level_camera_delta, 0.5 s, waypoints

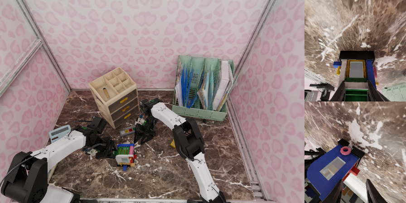R -79 821 400, -49 75 -45, 80 59 12, 42. L -204 830 337, 42 91 -1, 4 0 100, 35. Camera 912, -1 77 63, 100 1 0

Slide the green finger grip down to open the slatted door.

R500500500500500500501 L500518500500500500487
